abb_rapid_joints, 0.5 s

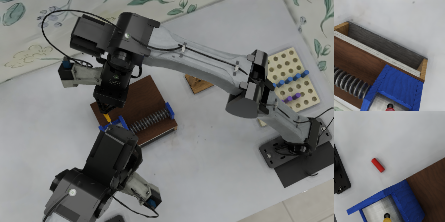R joints 48 137 146 -85 -34 -3, 266 123 184, -27 53 -81, 74 -42 -53, 6. L joints -53 63 60 -66 -1 104, 141 125 168, 22 -27 -94, -34 88 -33, 6. Camera 44 70 899, 21 -10 -97, -43 -90 0
T_ROB_R: MoveAbsJ [47.7,136.7,145.8,-84.6,-33.8,-2.9], vmax, fine, tool0;
T_ROB_R: g_MoveTo 6.0;
T_ROB_L: MoveAbsJ [-53.3,62.7,59.5,-66.4,-1.0,104.4], vmax, fine, tool0;
T_ROB_L: g_MoveTo 6.1;

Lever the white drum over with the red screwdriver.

T_ROB_R: MoveAbsJ [46.0,134.1,147.4,-83.4,-35.0,-2.4], vmax, fine, tool0;
T_ROB_R: g_MoveTo 0.0;
T_ROB_L: MoveAbsJ [-53.3,62.8,59.6,-66.4,-1.1,104.4], vmax, fine, tool0;
T_ROB_L: g_MoveTo 0.0;
